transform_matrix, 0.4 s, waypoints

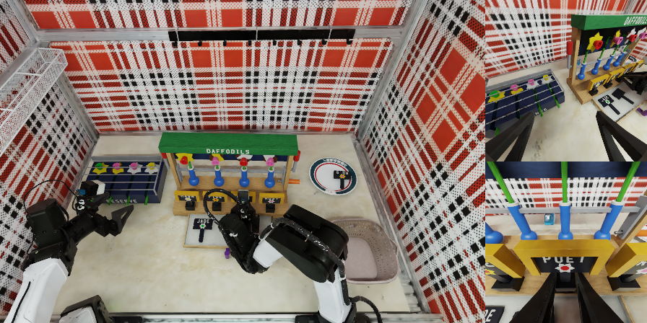R 349 -69 73, 95 -4 -31, -5 -100 0, 30. L 293 289 190, 82 -45 -35, -48 -88 1, 92. Camera -130 -72 877, 64 1 -77, 0 -100 -1
right matrix: 0.310 -0.047 0.950 0.349 -0.016 -0.999 -0.044 -0.069 0.951 -0.001 -0.311 0.073; gripper: 0.030
left matrix: 0.309 -0.481 0.821 0.293 -0.156 -0.877 -0.455 0.289 0.938 0.012 -0.346 0.190; gripper: 0.092

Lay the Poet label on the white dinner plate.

right matrix: 0.320 -0.037 0.947 0.349 -0.009 -0.999 -0.036 -0.068 0.947 0.003 -0.320 0.068
left matrix: 0.310 -0.480 0.821 0.293 -0.156 -0.877 -0.454 0.290 0.938 0.012 -0.347 0.189; gripper: 0.093
